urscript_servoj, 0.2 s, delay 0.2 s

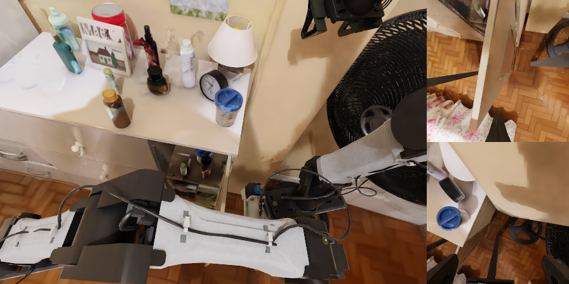R joints -12 78 98 -85 -6 -12, 275 -350 659, 44 1 -90, 2 -100 0, 92. L joints -104 142 118 -80 -21 -95, -45 -115 367, 40 13 -91, -16 -97 -21, 0. Camera -122 -2 899, 53 -17 -83, -20 -98 7
servoj([-0.2101, 1.3603, 1.7110, -1.4763, -0.1048, -0.2095]) # right
rq_move(0) # right
servoj([-1.8189, 2.4869, 2.0676, -1.3904, -0.3599, -1.6591]) # left
rq_move(255) # left

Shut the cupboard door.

servoj([-1.8560, 2.5814, 1.9301, -1.1585, -0.3062, -1.7525]) # left
